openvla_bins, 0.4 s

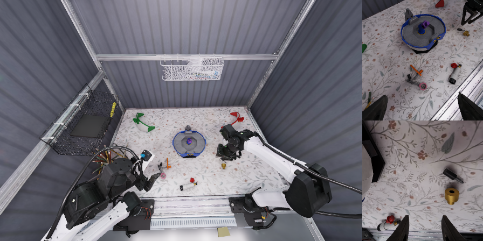R 235 220 720, -18 61 77, 95 32 -3, 42. L -134 212 537, 50 -3 87, 76 49 -42, 89. Camera 792, -1 -64 -77

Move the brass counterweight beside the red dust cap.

138 139 133 126 131 113 123 128 128 128 128 128 128 255
